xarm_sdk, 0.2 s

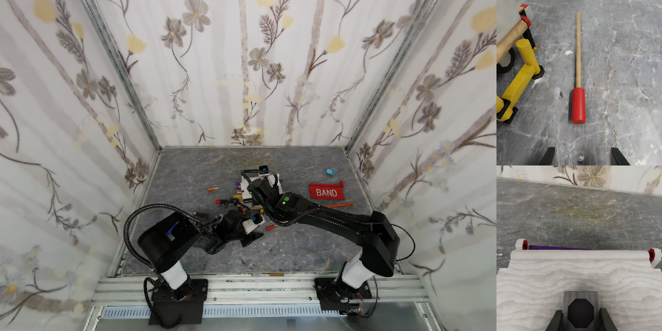R 334 -7 195, 81 10 -58, 15 -99 3, 27. L 217 4 35, 29 -80 -53, -94 -34 1, 41. Camera -127 63 893, 64 -2 -77, -1 -100 1
right.set_servo_cartesian([333.7, -6.9, 195.1, 176.6, -54.4, 11.3])
right.set_gripper_position(243)
left.set_servo_cartesian([217.4, 3.8, 35.0, 178.7, -57.8, -68.7])
left.set_gripper_position(368)

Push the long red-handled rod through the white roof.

right.set_servo_cartesian([342.9, -11.6, 215.3, 178.9, -59.2, 5.9])
right.set_gripper_position(121)
left.set_servo_cartesian([222.2, -1.3, 37.4, 179.6, -58.5, -68.8])
left.set_gripper_position(377)
